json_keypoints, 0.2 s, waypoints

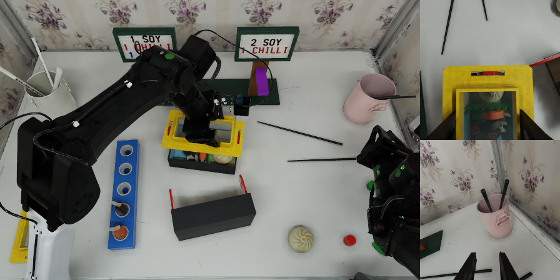R 340 -397 154, 94 -27 -21, -32 -91 -27, 24. L 368 -25 124, -6 -49 -87, -99 15 -1, 66. Camera 8 -9 717, 49 0 -87, 0 -100 0
{"right": {"points": [227.0, -364.9, 178.9, 347.0, -377.0, 159.9, 332.9, -417.1, 147.9]}, "left": {"points": [375.2, 33.1, 228.3, 325.4, -18.8, 123.2, 409.9, -31.8, 124.4]}}

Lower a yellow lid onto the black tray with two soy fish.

{"right": {"points": [227.0, -364.9, 178.8, 346.9, -376.9, 160.0, 332.8, -417.2, 148.0]}, "left": {"points": [375.5, 32.8, 208.7, 328.5, -19.6, 103.7, 407.2, -31.6, 104.7]}}
